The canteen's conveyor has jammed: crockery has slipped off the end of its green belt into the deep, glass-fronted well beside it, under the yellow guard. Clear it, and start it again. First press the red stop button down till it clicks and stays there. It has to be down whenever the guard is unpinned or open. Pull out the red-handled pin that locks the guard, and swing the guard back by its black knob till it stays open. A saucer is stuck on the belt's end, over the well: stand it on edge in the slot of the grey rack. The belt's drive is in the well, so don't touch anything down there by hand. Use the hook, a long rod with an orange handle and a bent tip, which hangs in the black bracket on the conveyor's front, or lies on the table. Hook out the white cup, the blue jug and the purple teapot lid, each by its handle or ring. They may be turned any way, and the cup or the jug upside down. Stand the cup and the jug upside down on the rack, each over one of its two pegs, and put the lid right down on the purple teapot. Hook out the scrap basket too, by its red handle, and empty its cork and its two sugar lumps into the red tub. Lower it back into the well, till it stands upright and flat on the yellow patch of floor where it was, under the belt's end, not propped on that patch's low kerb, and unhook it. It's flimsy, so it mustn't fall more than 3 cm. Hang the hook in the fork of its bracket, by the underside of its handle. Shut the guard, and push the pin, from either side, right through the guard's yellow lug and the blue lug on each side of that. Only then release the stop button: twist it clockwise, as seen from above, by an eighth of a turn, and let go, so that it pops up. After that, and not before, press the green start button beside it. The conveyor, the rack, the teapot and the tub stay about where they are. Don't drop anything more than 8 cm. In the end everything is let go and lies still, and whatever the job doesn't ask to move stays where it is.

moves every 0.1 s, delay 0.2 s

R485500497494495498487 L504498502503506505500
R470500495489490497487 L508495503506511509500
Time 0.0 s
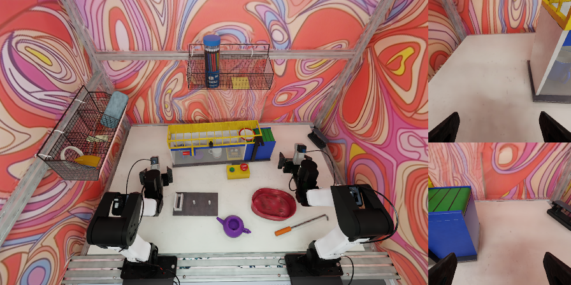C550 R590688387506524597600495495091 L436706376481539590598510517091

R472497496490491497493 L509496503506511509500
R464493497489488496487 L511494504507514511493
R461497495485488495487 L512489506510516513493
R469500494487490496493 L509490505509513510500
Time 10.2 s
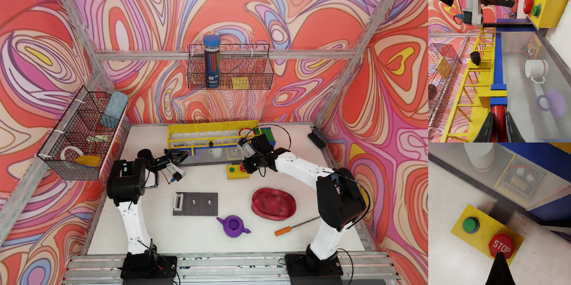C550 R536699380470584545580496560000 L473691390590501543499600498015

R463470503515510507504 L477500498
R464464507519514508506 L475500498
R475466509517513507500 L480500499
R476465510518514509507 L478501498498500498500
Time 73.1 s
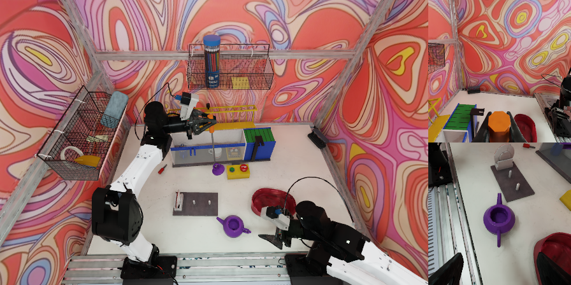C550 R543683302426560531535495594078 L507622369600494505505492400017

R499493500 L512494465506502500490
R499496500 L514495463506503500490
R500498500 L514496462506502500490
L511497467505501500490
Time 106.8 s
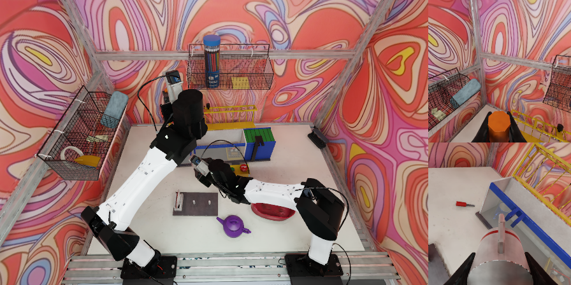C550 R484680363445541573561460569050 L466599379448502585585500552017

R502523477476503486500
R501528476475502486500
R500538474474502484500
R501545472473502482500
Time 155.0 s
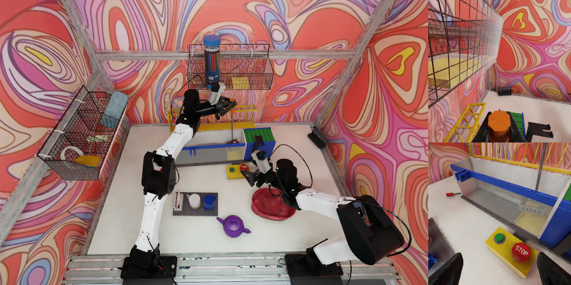C550 R538684366434534566571503570079 L527638416597493522522496402017

R501479492509473507500 L473439478511503489490
R502479494509475506500 L475443479510503490490
R504476494510474507500 L487447468508506494490
R505476493511472507500 L500450456507508498490
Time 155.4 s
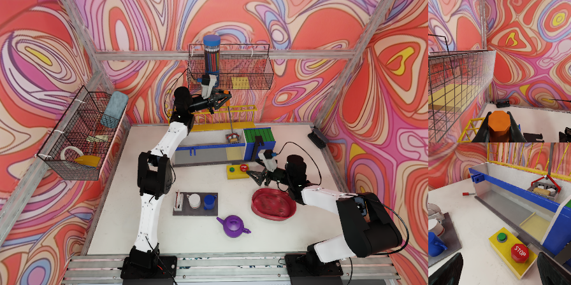C550 R543683365421529555558504581079 L521626413597482518518500402017

R505480493509475506500 L506454454507509500490
R506483491507474505500 L512461451506509502490
R507484489507473505500 L519472451503510505490
R508485490506475506500 L520484458500509506490
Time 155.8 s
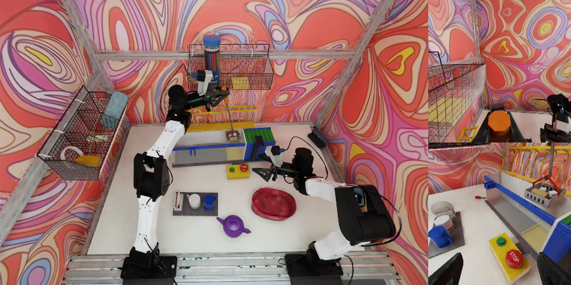C550 R547679366411521541542500591079 L520617406597480511512503401017

R505490488503481505500 L522489460500510507490
R499493485501486504500 L521492460500509508490
R497493486500490504500 L517494466500508507490
R498492491500493503500 L517494464500508508490
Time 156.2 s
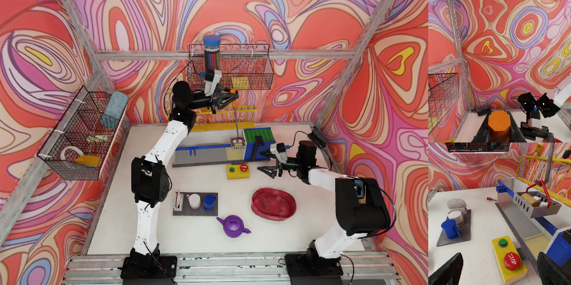C550 R551677366405517527526496596079 L527613393599485500500503400017

R498491494501494503500 L515494465501508507490
R499491495500495503500 L514494466501507507490
R499492497501496503500 L508489473503505504490
R500495497 L505485475504504503490
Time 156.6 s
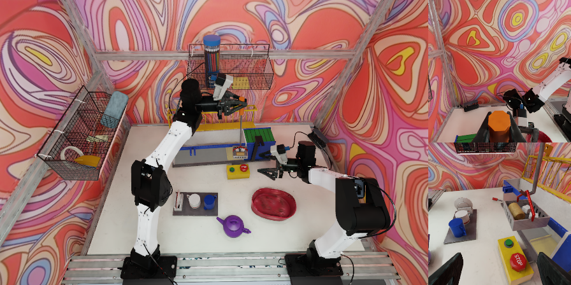C550 R550677364404516522522496597079 L534616385599494491491498400017

R500497499 L503482476505504502490
L503480475505504501490
L502480477506503501490
R501499502 L502481477505503500490
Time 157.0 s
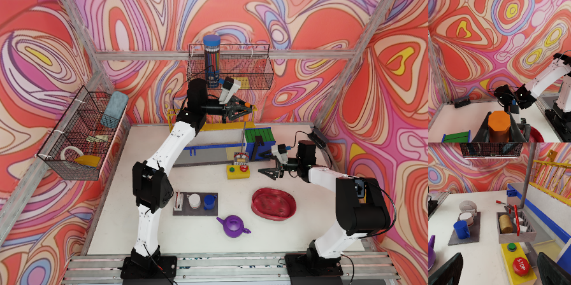C550 R550675363403514519519496598079 L538618380599498487487495401017

L502481478506503500490
L501481480505503500490
L500481480505503500490
L499480482506503499490
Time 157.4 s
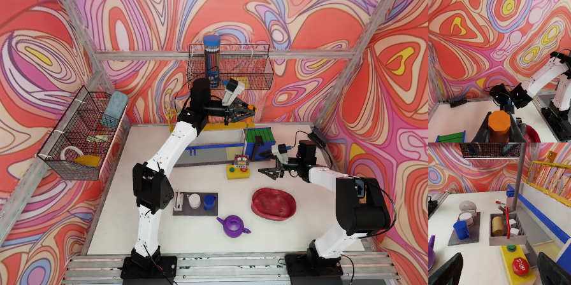C550 R551675363403514519519496598079 L540619377599500485485494401017

L498482485505502499490
L497482486505502499490
L496481487506502498490
L496481488506502498490
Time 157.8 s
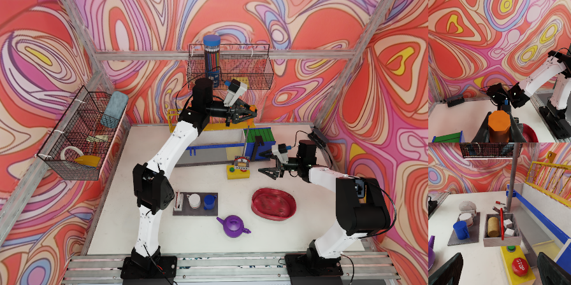C550 R551675363403513519519496598079 L541619375599502483483494402017

L497482488506502498490
L497483489505501498490
L497486491504501498490
L498491494
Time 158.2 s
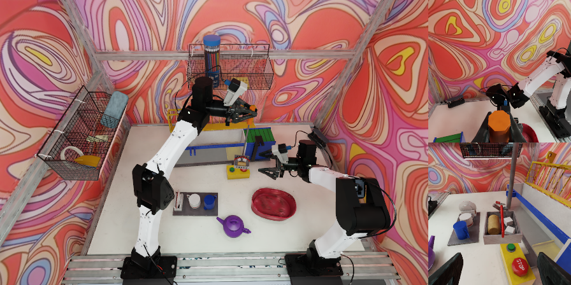C550 R551675363403513519519496598079 L540617374598502482482496402017

L499497498
L501502502
L501504503
L501504503
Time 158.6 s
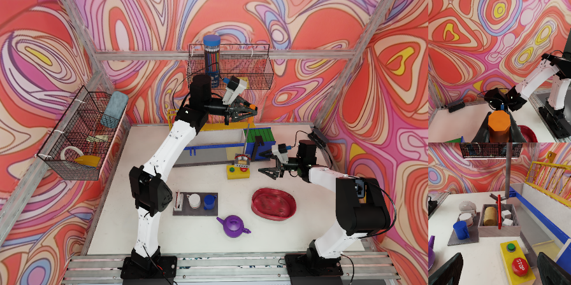C550 R551675363403513519519496598079 L540613371598501481481500402017

L501504503
L501505503
L501505503
L501506503
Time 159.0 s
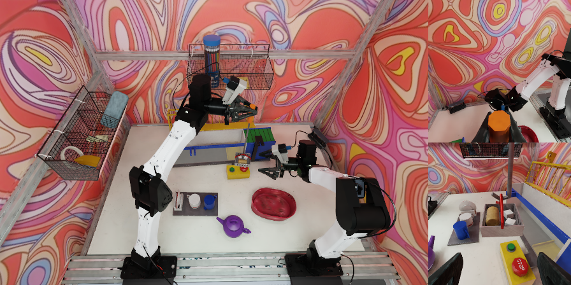C550 R551675363403513519519496598079 L540613371598501481481501402017

L501505503
L501505503
L501503502
L501503502
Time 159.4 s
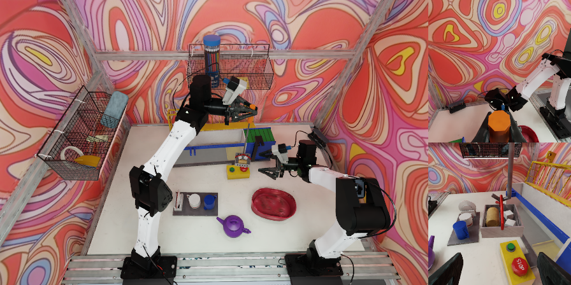C550 R551675363403514520519496598079 L540613372598501481481501402017

R490500502500499498500 L501503502
R480500505500497497500 L500503502
R475500506499497497500 L501503502
R473503503499497498500 L501503502
R482504500 L501503501
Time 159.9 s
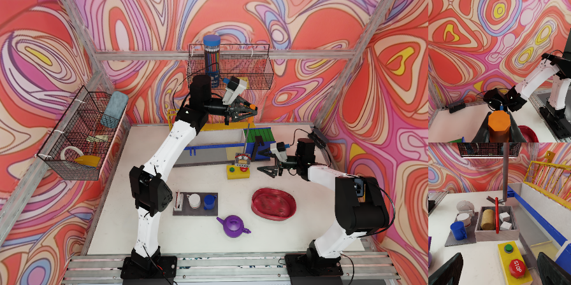C550 R548674365403515519519495598079 L540613372598501481481500402017

R485504501 L500503502
R487502502 L501503501
R485501501 L501503501
R489501500 L500502501
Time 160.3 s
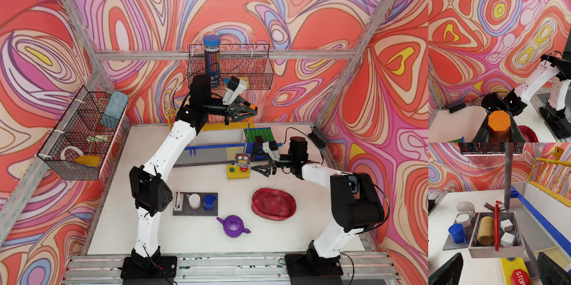C550 R543675366403517517517495598079 L540613372598501481481500402017

R490501500 L500502501
R490501500 L501502501
R488502499 L501502501
R487502499 L500502501
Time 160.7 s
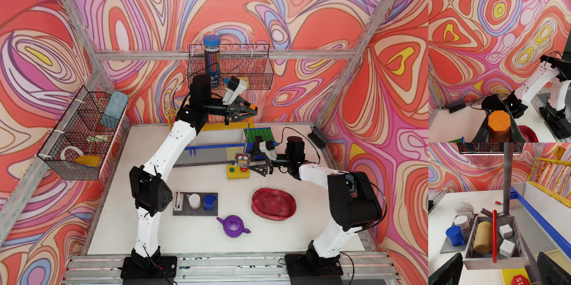C550 R540676367403517518517495598079 L540613372598501481481500402017

R489501499 L500502501
R493501499
R495500498
R496500498
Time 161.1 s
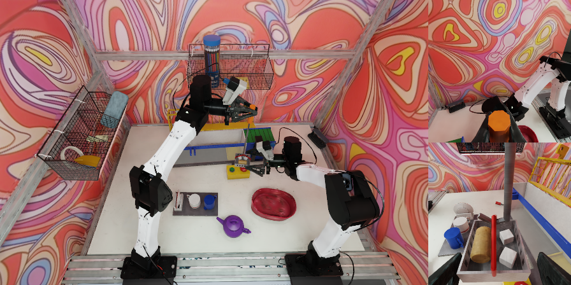C550 R538676367403517517517496598079 L540613372598501481481500402017

R496500498
R496501497500499500495
R497501497500499500495
R498501498500499500494
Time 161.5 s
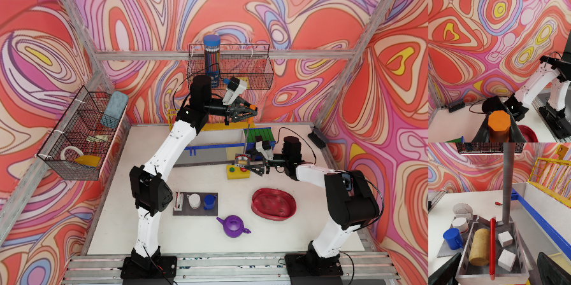C550 R537676368403517518517495598079 L540614372598501481481500402017

R500501499500500500494
R500502499500500500494
R500502499499500500494
R500502499499500500494
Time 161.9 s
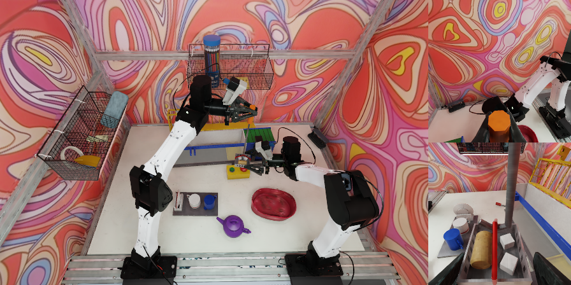C550 R536676367403517517517495598069 L540614372598501481481499402017

R500502499499500500494
R500502499499500500494
R500502499499500500494
R500501499500500500494
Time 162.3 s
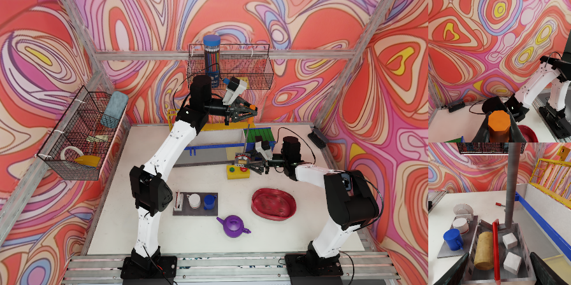C550 R536676367403517517517495598062 L540614372598501481481499402017

R500501499500500500495
R500501499500500500495
R500501500500500500507
hold
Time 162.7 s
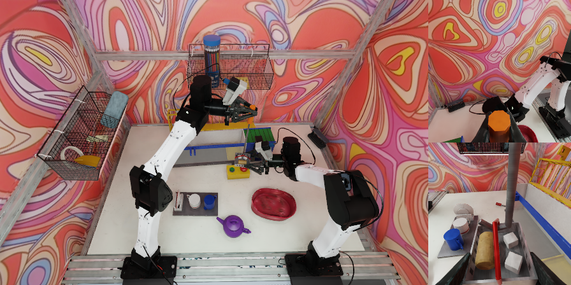C550 R536676367403516517517495598059 L540614372598501481481499402017

hold
hold
R500495498497500501500
R499489496494500503500
R499489497495500503500
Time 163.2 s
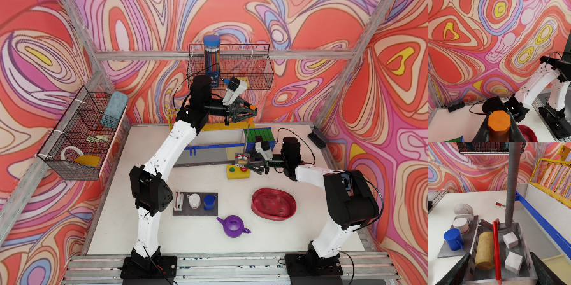C550 R536676367403516517517495598059 L540614372598501481481499402017

R499489497497500502500
R499489497
R499489498
R499489497
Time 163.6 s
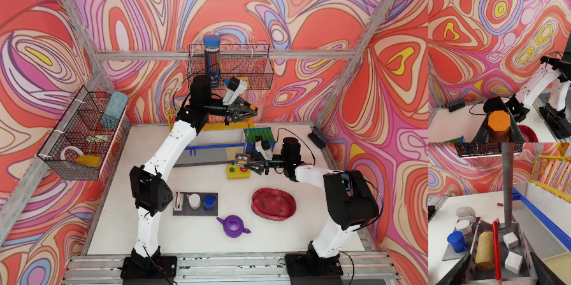C550 R536676367403516517518502598059 L540614372598501482482499402017

R499489498
R498489492503499501500
R498489487503499501500
R497491480
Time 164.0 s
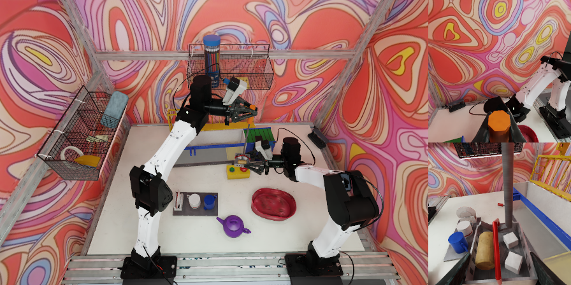C550 R536676367403516517518503598059 L540614372598501482482500402017

R496493477
R497497470502500499500
R500498467502501498500
R514504473502502492500
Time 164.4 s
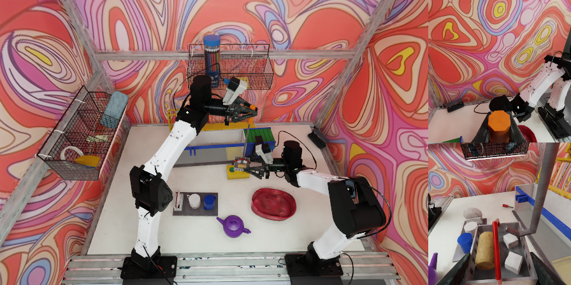C550 R535674359402516516516503599059 L540614372598501481481498402017

R526512480501502486500
R530518487499502484500
R535525487497502481500
R537526483497501479500
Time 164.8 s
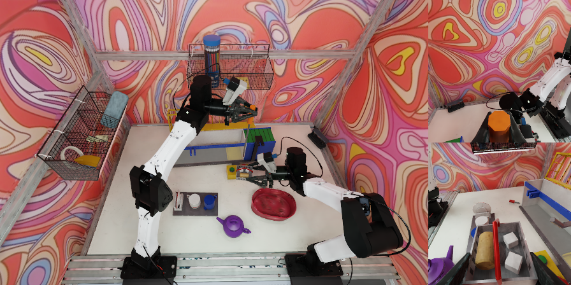C550 R537674350404522516517501599059 L540614372598501481481499402017

R534522482498500481500
R535522479498499480500
R536522477497498480500
R534519480497498482500
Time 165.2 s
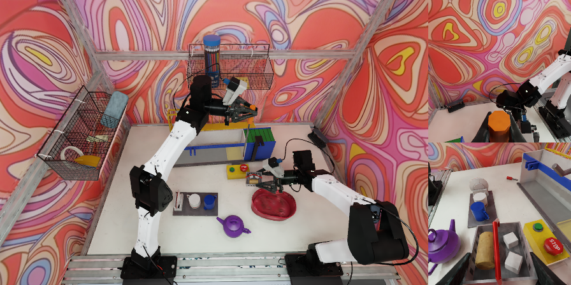C550 R547682346410540518520501598059 L540614372598501481481499402017

R535518479498498481500
R534517479498498481500
R533515480498498482500
R523509485498498488500
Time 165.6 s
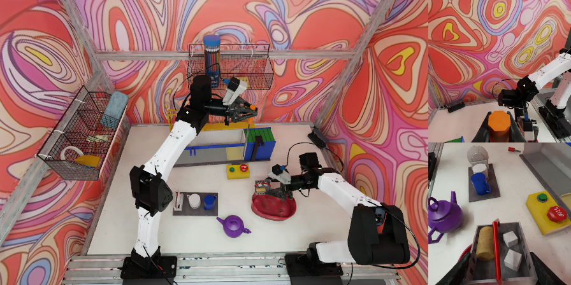C550 R556689341419557517520500598059 L540614372598501481481499402017

R520507487498498490500
R518505489499499491500
R518505490499500491500
R516504490498500493500
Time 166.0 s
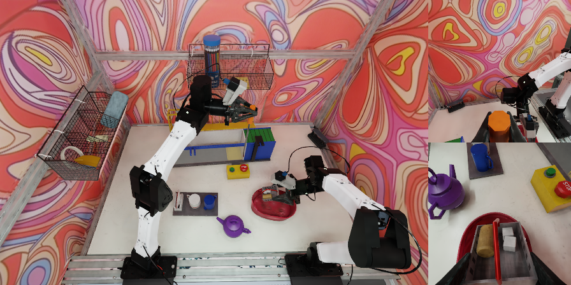C550 R563693337428568515520499598059 L540614372598501481481499402017

R513505490497499494500
R512505490497499495500
R510505490497499496500
R510504490497500496500
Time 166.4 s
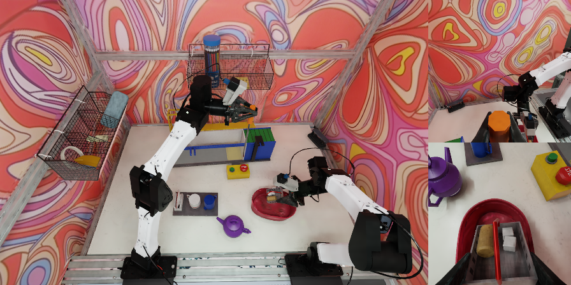C550 R566695336433573516520496598059 L540614372598501481481499402017

R510504490497500496500
R508503490497500497500
R505503491496500499500
R503502492496500500500
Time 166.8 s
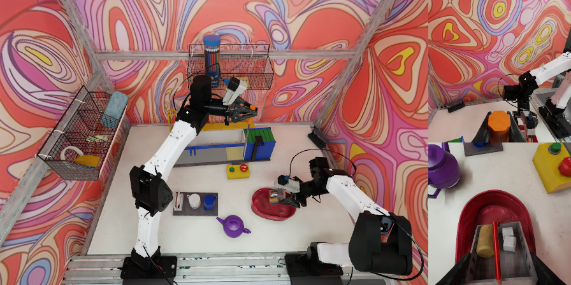C550 R569696335438576516519495598059 L540614372598501481481499402017

R502501492496500501500
R502501492497500501500
R502501492497500501500
R501500494497500501500
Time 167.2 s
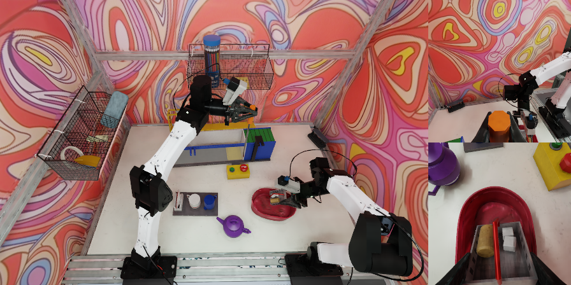C550 R570696334439577516520495598059 L540614372598501481481499402017

R500499496
R499499498
hold
hold
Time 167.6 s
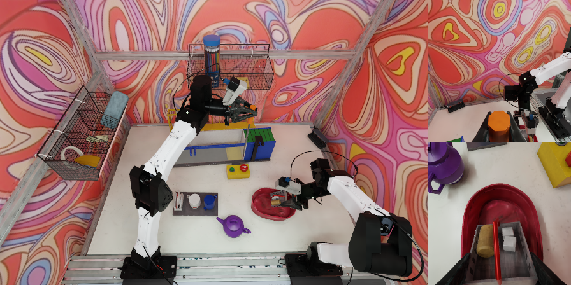C550 R570697333439578514520498598059 L540614372598501481481499402017

R499499501
R499499501
R500499501
R499499501
R499499501
R499499501
hold
R499500503501495494500
R499501504501490488500
R500502506501487481500
R502506506500485477500
R506509504499486474500
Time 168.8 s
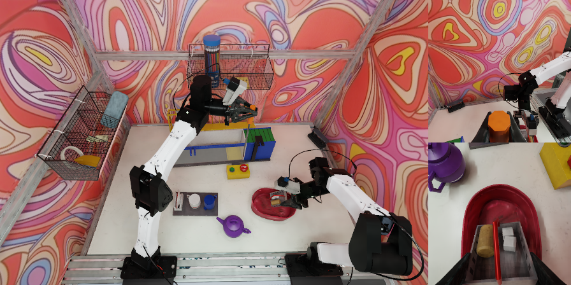C550 R569696333441580512515496599059 L540614372598501481481499402017

R509510504498486473500
R510509504499486472500
R510509504500486472500
R509508502503486472500
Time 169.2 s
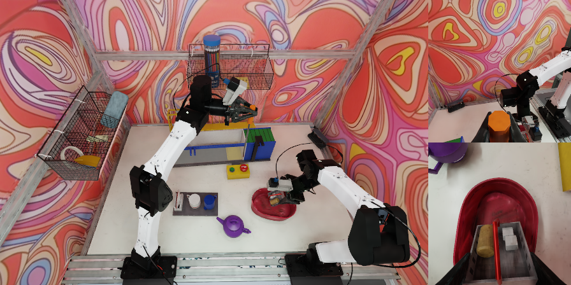C550 R568697334455589505500494600059 L540614372598501481481499402017

R509508502504486472500
R509507503506485473500
R509506505507485473500
R508505506508485473500
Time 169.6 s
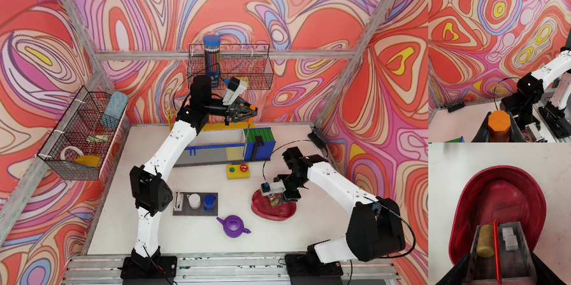C550 R567699334475597501483495598059 L540614372598501481481499402017

R507504507509485473500
R507503508510485473500
R508502509511486474500
R508501509513486474500
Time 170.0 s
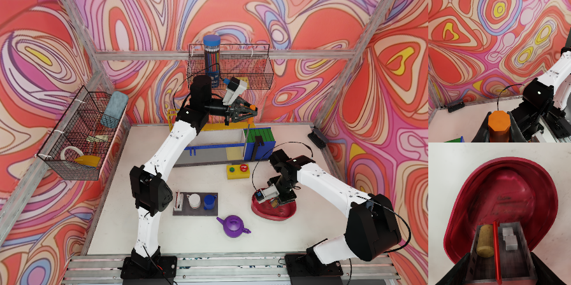C550 R566702333498600505464494593059 L540614372598501481481499402017

R507501509514486475500
R507502507516487475500
R508504505518488475500
R509503505519488475500
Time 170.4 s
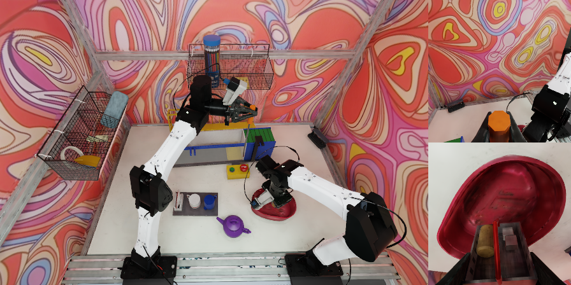C550 R565703333515598516448494585059 L540614372598501481481499402017

R507500507521488477500
R506497509522488478500
R505496509523489478500
R504494509524489478500
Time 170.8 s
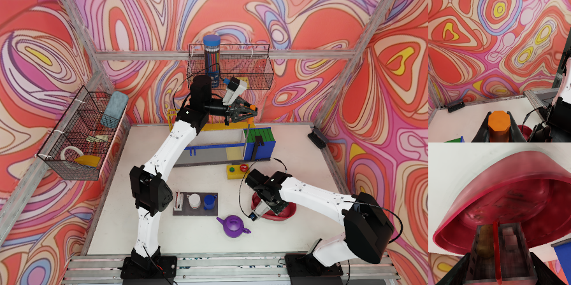C550 R566706330529591528436496577059 L540614372598501481481499402017

R504494509524488478500
R506495510519492483500
R507494511515496488500
R506492512511499492500
